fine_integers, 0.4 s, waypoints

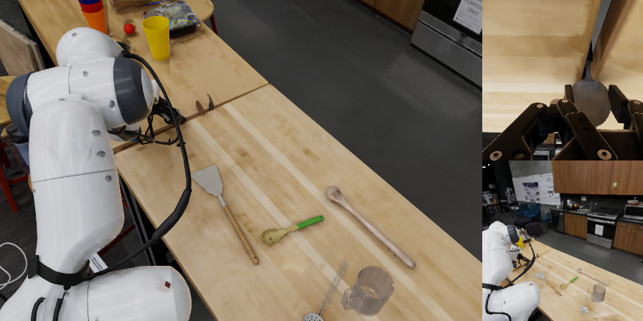R 530 527 25, 65 -14 -75, 20 98 -1, 43. Camera -12 -292 919, 46 47 -75, 71 -71 0
53007,52741,2509,2389,24078,-980,4289

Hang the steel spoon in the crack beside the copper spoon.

53148,52912,2057,2401,24134,-919,1136
